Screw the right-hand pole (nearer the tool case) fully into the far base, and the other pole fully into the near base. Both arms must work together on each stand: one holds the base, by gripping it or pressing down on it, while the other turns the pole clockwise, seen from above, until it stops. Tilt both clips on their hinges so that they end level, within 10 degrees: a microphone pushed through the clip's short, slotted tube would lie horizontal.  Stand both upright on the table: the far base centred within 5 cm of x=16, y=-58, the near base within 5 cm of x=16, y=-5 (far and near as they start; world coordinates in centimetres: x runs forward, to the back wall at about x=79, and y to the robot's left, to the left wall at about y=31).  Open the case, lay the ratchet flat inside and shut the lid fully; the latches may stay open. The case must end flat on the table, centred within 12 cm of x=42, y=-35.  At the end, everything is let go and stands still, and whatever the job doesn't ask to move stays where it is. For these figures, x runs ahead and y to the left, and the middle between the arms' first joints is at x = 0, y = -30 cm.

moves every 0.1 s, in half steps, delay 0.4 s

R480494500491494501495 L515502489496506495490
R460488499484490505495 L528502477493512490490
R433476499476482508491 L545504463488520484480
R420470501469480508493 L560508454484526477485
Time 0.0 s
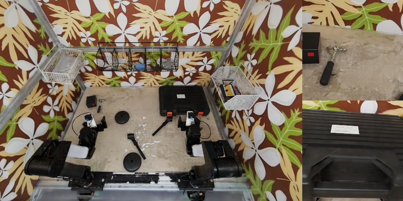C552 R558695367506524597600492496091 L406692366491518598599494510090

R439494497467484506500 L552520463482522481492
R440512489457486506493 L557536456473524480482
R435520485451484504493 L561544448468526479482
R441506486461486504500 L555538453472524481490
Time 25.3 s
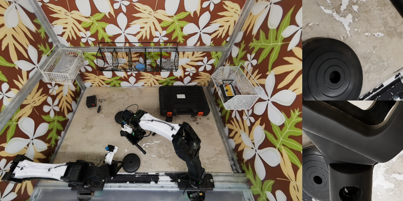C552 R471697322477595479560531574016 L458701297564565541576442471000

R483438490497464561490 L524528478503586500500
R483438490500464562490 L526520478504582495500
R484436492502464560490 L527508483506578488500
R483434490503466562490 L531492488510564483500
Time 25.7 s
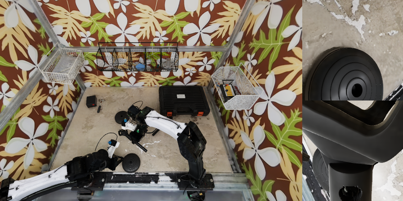C552 R471692322462587470541545579016 L456707303565570530575448460000

R485434489504466564490 L531484495512550479500
R488436487505468565490 L527484493512534482500
R488436484508468566490 L522488496510522483500
R489442481508468566490 L518492497507516485500
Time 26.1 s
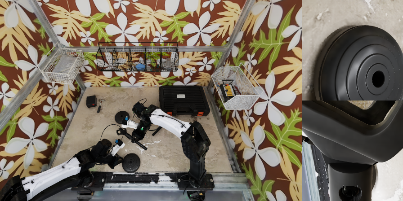C552 R470687322448577462519553583016 L455715302564577506565450443000

R490444475511470566490 L514498495503512488500
R492452471512472568490 L510502493502508489500
R494456467512472568490 L507506493500508490500
R492454469515474568490 L505510489500506493500
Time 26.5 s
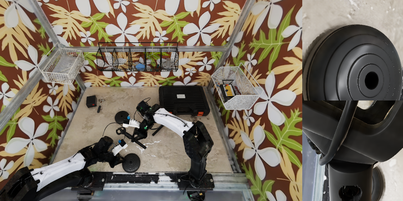C552 R469683321437564456495554584016 L457715302567574499554450433000

R491456470516474570490 L502516486498506494500
R493456470516476570490 L502514486498506494500
R495456469517476572490 L501514487496506495500
R495456469519478570490 L497514485495506496500
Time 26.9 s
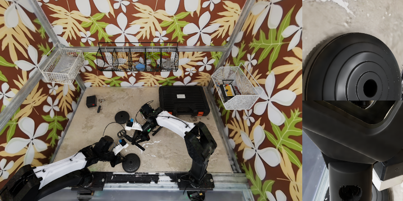C552 R469682316430550449473547584016 L458715303569573499552450431000

R497456468519478570490 L494514482494506499500
R495458469519480568490 L492514481494504499500
R492460469518480566490 L492514481496504501500
R485468466517482557490 L488518479494504502500
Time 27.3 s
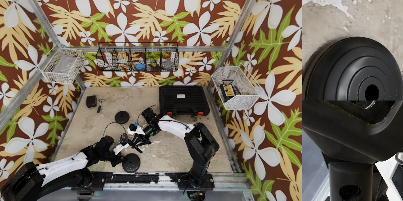C552 R469682311425536445455534583016 L459716304570571500550450430000

R477474465515482551490 L482522476494502505500
R469482468512486541490 L477528472491502509500
R466488473509488533490 L472534468489502513500
R468498479506490525490 L465540466485500516500
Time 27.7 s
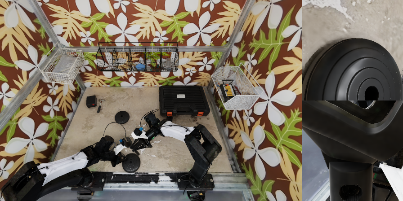C552 R469683307421522442444516582016 L460716304571571499550450429000

R474510484503492518490 L459546463484498519500
R485514489502494513490 L454552460482498523500
R493512493504496512490 L450556455482498526500
R496512495504496509490 L445562451478498528500
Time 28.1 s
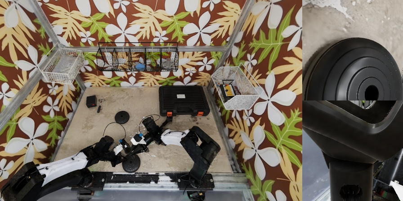C552 R465685302421513440440504580016 L459716304571571500550450429000

R499512496503496508490 L438568448476496532500
R499508496503496508490 L438568448476496532500
R501506494502496506490 L435572444476496535500
R503502493501496504490 L431574442474496536500
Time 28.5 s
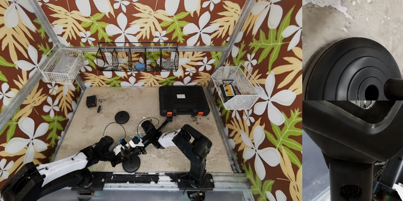C552 R462688301422511439438502579016 L459716304571571500550450429000

R503500493 L425578441472494540500
R503500493 L426578442472494540500
R503500493 L425580441472494540500
R503500493 L421582439472494543500
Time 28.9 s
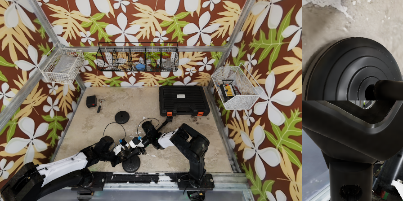C552 R462690301422510439439501579016 L459716304571571500550450429000

R503502493 L421582439472494543500
R503502493 L421582439472494543500
R504500495 L421582439472494543500
R504498495 L421582439472494543500
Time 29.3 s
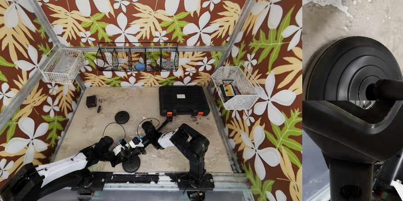C552 R462690301422510439439500579016 L459716304571571500550450429000

R505498496 L421582439472494543500
R503498498 L421582439472494543500
R503498498 L421582439472494543500
R503498498 L421582439472494543500
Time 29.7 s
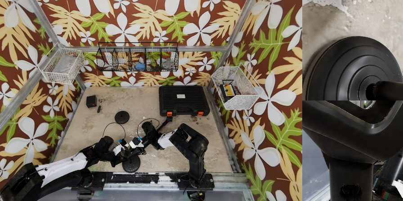C552 R462690301422510438438500579016 L459716304571571500550450429000

R503498498 L421582439472494543500
R503498498 L421582439472494543500
L421582439472494543500
L421582439472494543500
L421582439472494543500
L421582439472494543500
L421582439472494543500
R499504498 L421582439472494543500
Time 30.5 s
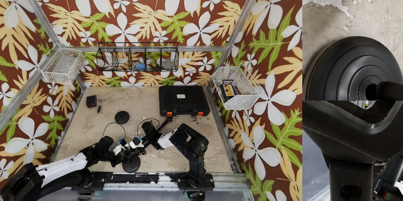C552 R462690300422509438437500578016 L459716304571571500550450429000

R499506496 L421582439472494543500
R498508494 L421582439472494543500
R497510492 L421582439472494543500
R496510491 L421582439472494543500
R493510490 L421582439472494543500
R494508495 L421582439472494543500
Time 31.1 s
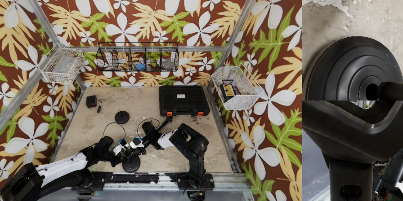C552 R462690300423509437437500578016 L459716304571571500550450429000

R493506497 L421582439472494543500
R496504501 L421582439472494543500
R496504501 L421582439472494543500
R496504501 L421582439472494543500
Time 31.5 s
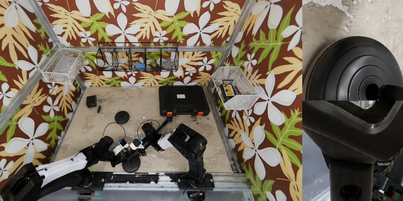C552 R463691298423508436436500577016 L459716304571571500550450429000

R496504501 L421582439472494543500
R496504501 L421582439472494543500
R496504501 L421582439472494543500
R494504502 L421582439472494543500
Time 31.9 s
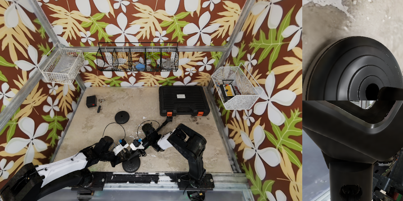C552 R462691298423508436436499577016 L459716304571571500550450429000

R494504502 L421582439472494543500
R494504502 L421582439472494543500
R495504504 L421582439472494543500
R495504504 L421582439472494543500
R495504504 L421582439472494543500
R495504504 L421582439472494543500
R495504504 L421582439472494543500
R497502502 L421582439472494543500
L421582439472494543500
L421582439472494543500
L421582439472494543500
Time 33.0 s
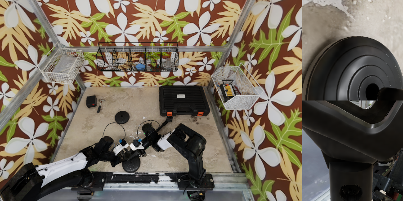C552 R462692298423508436436500577016 L459716304571571500550450429000

L421582439472494543500
R499502498 L421582439472494543500
R500504497 L421582439472494543500
R500508497 L421582439472494543500
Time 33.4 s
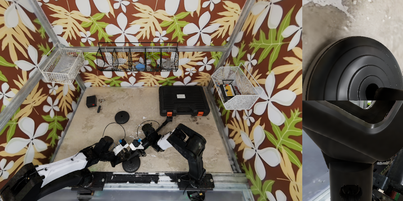C552 R462692298423509437437500578016 L459716304571571500550450429000

R502510499 L421582439472494543500
R500512500 L421582439472494543500
R500512500 L421582439472494543500
R500512500 L421582439472494543500
R500512500 L421582439472494543500
R500514500498502497490 L421582439472494543500
